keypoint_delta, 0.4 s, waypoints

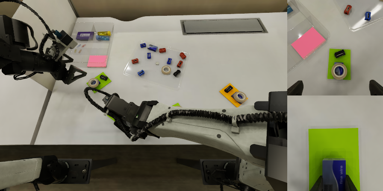R -92 517 139, -37 89 28, 60 -1 80, 28. L -271 392 308, 46 77 45, 70 0 -71, 93. Camera 541, -2 91 42, 100 3 0

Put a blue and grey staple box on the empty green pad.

R500503500508500509495500491 L500500500503500497497500503
